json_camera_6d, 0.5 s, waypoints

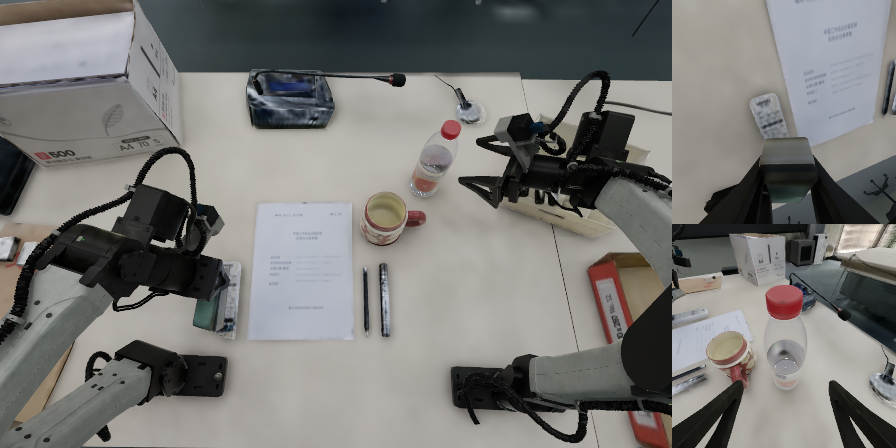R 253 -114 639, -80 -27 54, 48 -82 30, 87. L -218 99 622, 26 28 93, 94 14 -30, 43. Camera 728, 0 -34 -94
{"right": {"position": [0.253, -0.114, 0.639], "rotation": [-0.362, -0.500, -0.786, 0.479, -0.824, 0.303], "gripper": 0.087}, "left": {"position": [-0.218, 0.099, 0.622], "rotation": [0.217, -0.950, 0.226, 0.942, 0.143, -0.303], "gripper": 0.043}}

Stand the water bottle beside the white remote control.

{"right": {"position": [0.254, -0.115, 0.640], "rotation": [-0.362, -0.503, -0.785, 0.480, -0.822, 0.306], "gripper": 0.088}, "left": {"position": [-0.288, 0.124, 0.653], "rotation": [0.020, -0.858, 0.513, 1.000, 0.008, -0.026], "gripper": 0.000}}
